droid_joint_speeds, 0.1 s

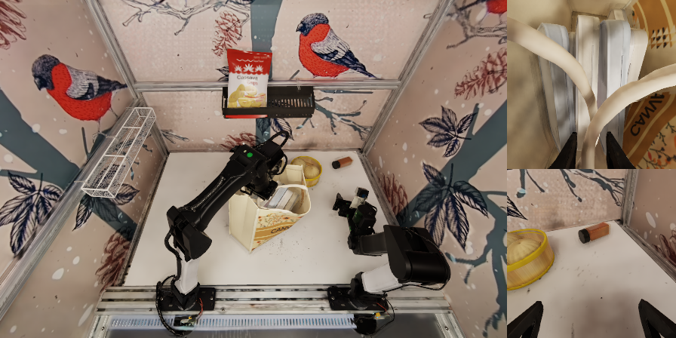R joints -5 87 13 60 5 5, 363 -353 98, 95 -18 -26, -21 -98 -8, 92. L joints -44 111 125 -88 0 -6, 293 27 244, 18 -17 -97, -60 -80 3, 26. Camera -124 58 887, 64 1 -77, 0 -100 -1

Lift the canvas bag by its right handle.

[0.00, 0.00, 0.00, 0.00, 0.00, 0.00, 0.00, 0.01, -0.02, -0.05, 0.02, -0.01, -0.04, 0.79]
